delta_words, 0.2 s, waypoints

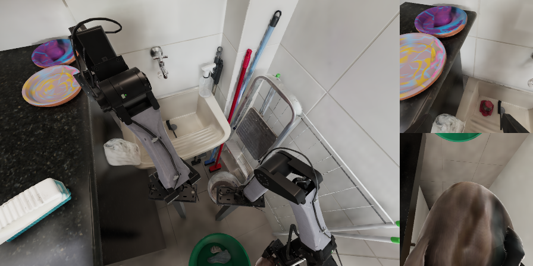R 259 786 -81, -50 77 -39, 55 -7 -83, 60. L -252 349 381, -55 49 68, 78 0 63, 69. Camera 1055, 2 86 51, 100 -2 0

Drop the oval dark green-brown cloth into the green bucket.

R left 39 down 4 near 10 tipnear 1 cw 2 tipleft 9 close 4 L right 0 tipaway 1 open 1
